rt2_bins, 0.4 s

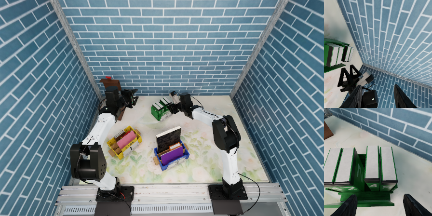R 538 -23 137, 67 50 -55, 60 -80 1, 62. L 478 206 309, 81 -53 -27, 34 4 94, 46. Camera -130 60 895, 65 -1 -76, -1 -100 1

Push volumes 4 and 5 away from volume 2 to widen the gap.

0 128 128 128 128 128 128 80 128 128 128 128 128 128 127
